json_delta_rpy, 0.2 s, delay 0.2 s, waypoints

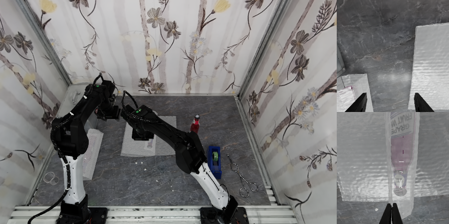R 338 54 103, 19 -1 -98, -1 -100 1, 4. L 455 247 109, 10 0 -99, -1 -100 0, 66. Camera -125 -56 883, 63 -1 -77, 0 -100 1

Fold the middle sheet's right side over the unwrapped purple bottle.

{"right": {"position": {"x": -1.9, "y": 14.0, "z": -20.0}, "rotation": {"roll": 0.2, "pitch": -0.6, "yaw": -1.6}, "grip": 0.00}, "left": {"position": {"x": 0.4, "y": -0.5, "z": -0.3}, "rotation": {"roll": -0.4, "pitch": -0.6, "yaw": -0.1}}}
